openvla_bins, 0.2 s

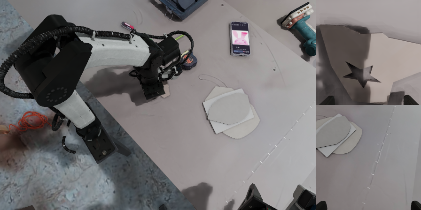R 267 221 464, 35 -40 85, 88 46 -15, 93. L -28 -62 737, -1 32 95, 37 88 -29, 76. Camera 699, 0 -31 -95

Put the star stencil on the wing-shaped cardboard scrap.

128 128 128 128 128 128 255 128 128 128 128 128 128 190
